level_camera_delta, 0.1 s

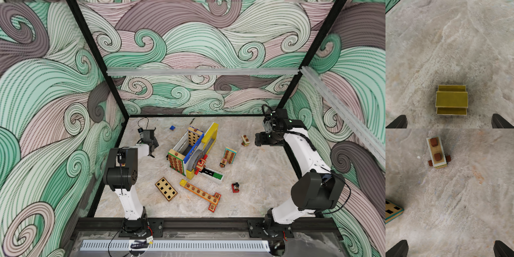R 377 684 476, 0 94 34, 100 0 0, 85. L -311 832 572, -37 71 60, 85 1 52, 83. Camera 876, -1 76 65, 100 1 0

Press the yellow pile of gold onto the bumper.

R500500500500500500501 L498511510500502500501
